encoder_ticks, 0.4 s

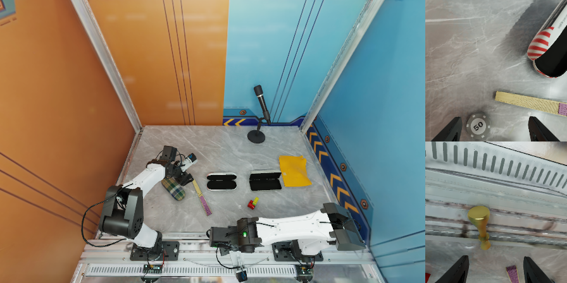R joints 90 89 62 -55 4 -104, 13 -8 83, 10 14 -98, -23 97 12, 57. L joints -9 89 54 -31 22 38, 328 188 82, 32 -43 -84, -79 -61 1, 68. Camera -133 54 880, 65 1 -76, 0 -100 0
3067,3057,2757,1428,2095,865,57,1945,3061,2666,1693,2301,2478,68

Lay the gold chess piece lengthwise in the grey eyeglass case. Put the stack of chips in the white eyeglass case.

3081,3078,2759,1394,2140,842,57,1957,3137,2795,1494,2152,2458,67
